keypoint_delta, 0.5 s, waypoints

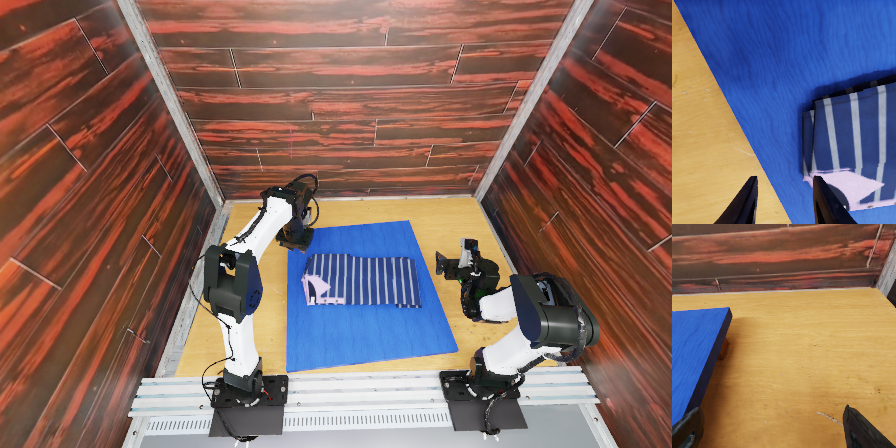R 383 765 526, -8 29 95, 100 7 7, 92. L -127 707 512, 1 100 10, 97 2 -25, 39. Camera 867, -1 75 66, 100 1 0

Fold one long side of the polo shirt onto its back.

L523511478493501474502503472
